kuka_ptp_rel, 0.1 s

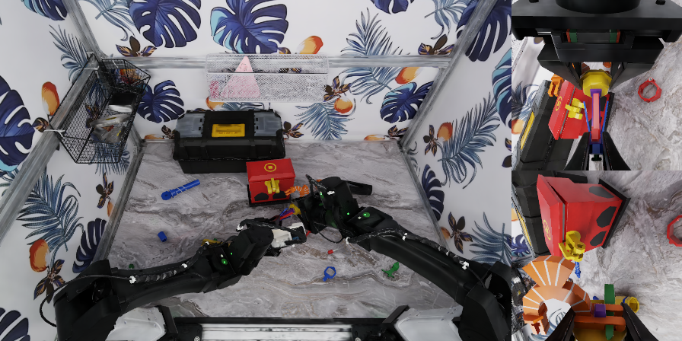R joints 36 77 54 -17 -4 94, 313 -62 189, 57 50 -65, -57 -33 -75, 41. L joints -60 75 40 10 -26 42, 260 1 201, 79 -49 -38, -57 -34 -75, 14. Camera -122 54 900, 63 1 -78, 1 -100 0

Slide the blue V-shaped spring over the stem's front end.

R: PTP_REL {A1 0.00, A2 0.00, A3 0.00, A4 -0.01, A5 -0.06, A6 0.00}
R: GRIP(0.0)
L: PTP_REL {A1 -0.08, A2 0.03, A3 0.00, A4 -0.03, A5 -0.07, A6 -0.04}
L: GRIP(0.0)
